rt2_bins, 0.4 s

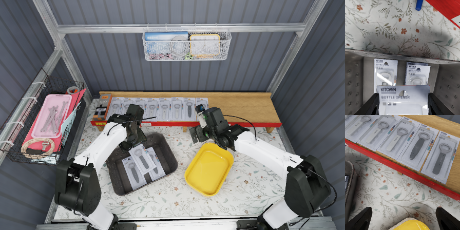R 387 -76 174, 64 28 -72, 42 -91 2, 88. L 335 227 136, 24 8 -97, 51 -86 6, 67. Camera -107 54 902, 62 -1 -78, -2 -100 -1

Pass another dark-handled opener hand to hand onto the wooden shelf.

0 91 139 127 115 123 155 11 141 95 129 118 121 142 108
